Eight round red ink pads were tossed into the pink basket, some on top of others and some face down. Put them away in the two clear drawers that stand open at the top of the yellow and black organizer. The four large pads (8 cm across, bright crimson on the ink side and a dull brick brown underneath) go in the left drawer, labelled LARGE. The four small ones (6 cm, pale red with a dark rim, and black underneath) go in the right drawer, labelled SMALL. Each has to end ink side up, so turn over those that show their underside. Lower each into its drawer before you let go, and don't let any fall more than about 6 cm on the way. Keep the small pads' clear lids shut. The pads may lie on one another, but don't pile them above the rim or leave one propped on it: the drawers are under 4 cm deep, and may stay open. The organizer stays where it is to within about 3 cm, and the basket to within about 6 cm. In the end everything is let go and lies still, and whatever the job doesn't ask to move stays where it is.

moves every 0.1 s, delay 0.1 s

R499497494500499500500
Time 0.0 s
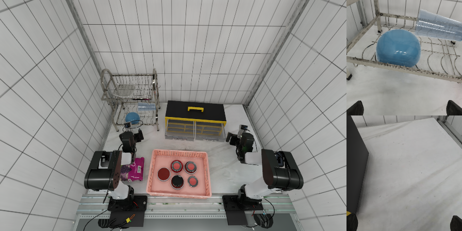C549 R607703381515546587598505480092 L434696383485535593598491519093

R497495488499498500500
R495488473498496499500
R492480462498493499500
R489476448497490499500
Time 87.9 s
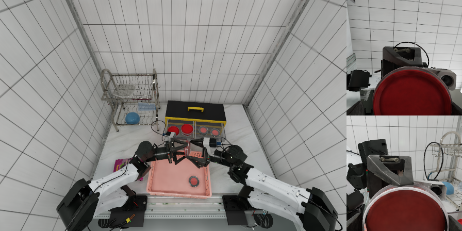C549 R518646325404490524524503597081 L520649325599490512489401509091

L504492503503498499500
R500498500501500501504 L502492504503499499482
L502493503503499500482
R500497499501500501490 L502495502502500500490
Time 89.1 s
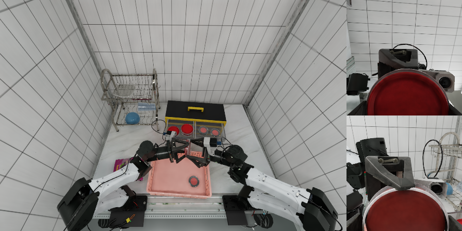C549 R518646325404489525525502597081 L521647325598489514488401506082

R499500499500500500514
R499500499500500500512
R499500499499499500508
R499503499 L499495499
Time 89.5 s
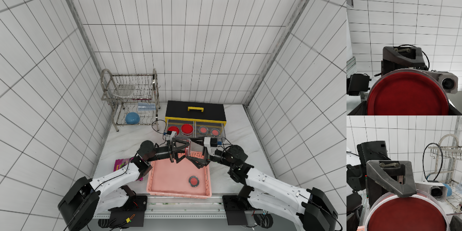C549 R518645325404488525525501597091 L521648326599490514489401506082

R503504498 L495496500
R508504497 L492496501501500500490
R511513494495500494500 L488499506506498503490
R512526492492500489500 L484502511511496507490
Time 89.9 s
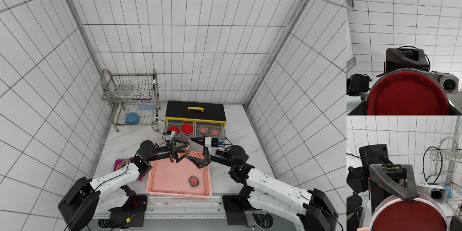C549 R520643324404486525525500597091 L520648327598490515489401505082

R509551492485501477500 L485508518519494514490
R505571492481502468500 L487512522525493520490
R504589490478502457486 L490517526531494527490
R505596486479501450486 L491523528534496532490
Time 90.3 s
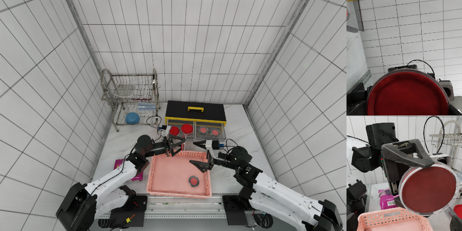C549 R521653321404508526527506596085 L515648335597501523505402482082

R512598483481498444492 L491528530535499536490
R519598480484496441500 L490535533534502539490
R526599478487493439500 L488539534532506541490
R532595474489489440500 L486539534531509542490
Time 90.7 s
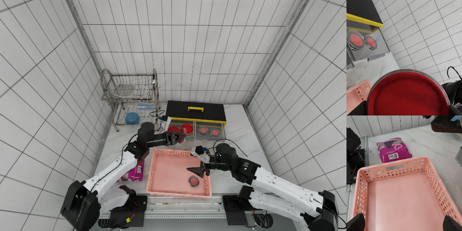C549 R521676317420558519527506596077 L514652347593524529536421450082

R535587474492487444500 L485538533530514541490
R534578476494485449500 L484537531529518541490
R531567480496486458500 L483536529526524540490
R528556484497488467500 L482534526525528540490
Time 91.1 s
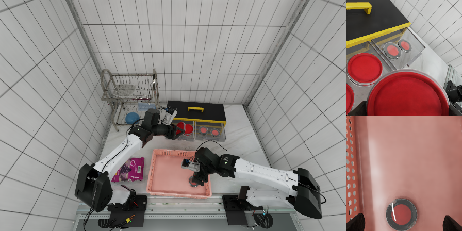C549 R526701311458590505515502599078 L511658361582549529551459424082

R523539490498492479500 L482533523522533538490
R517527493499495487500 L481533519519537537490
R514518494498497492500 L481533515515541534490
R513514493498497493500 L480534512512543532490
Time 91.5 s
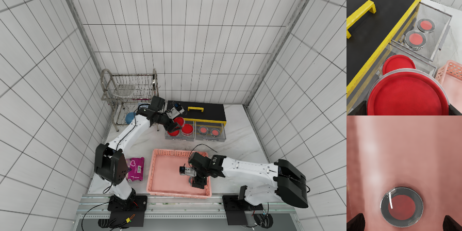C549 R529708310470595504510498600077 L509664375569570521531498405082

R514514492497498493500 L480534504506539527490
R514513491496498493500 L481534498502535522490
R514513491496498494500 L483531489497526516490
R514513491496498494500 L486527486495518510490
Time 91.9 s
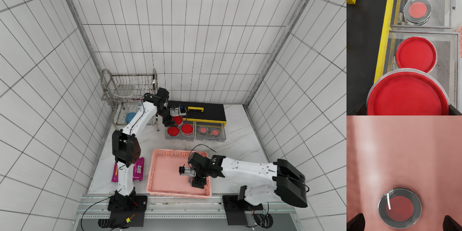C549 R529709310470595505509498600077 L506671382556582509495514401082

R513511491496499494500 L488519484493510506490
R510508493496499496500 L491512486493505503490
R506504495497499497500 L493509489493501502490
R503502496 L494508491493500501490
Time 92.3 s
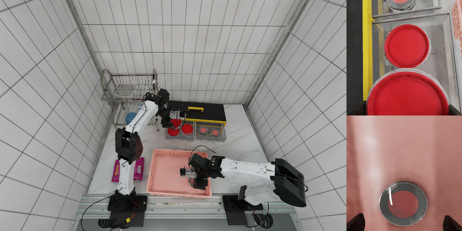C549 R532711309475597502507499600077 L504673380553585505486514402082

R501501498 L495508491492499501490
L495508491492499501490
L496507492493499501490
L498505494495499500490
